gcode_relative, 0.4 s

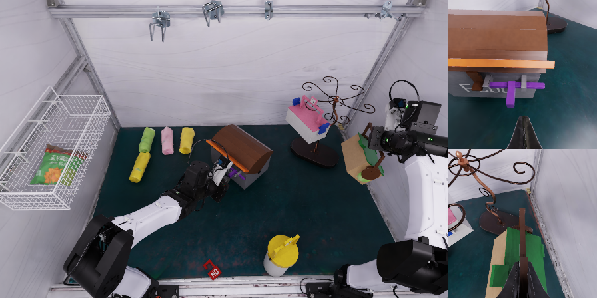R 371 -425 334, 73 -19 -66, -25 -97 1, 9. L 340 45 152, 60 -63 -49, -73 -69 1, 0. Camera -133 63 875, 65 -1 -76, -2 -100 0

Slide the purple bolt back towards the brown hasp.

T1 G91 G1 X-1.2 Y-11.5 Z4.7 A0.0 B-0.8 C-1.3 S0.0
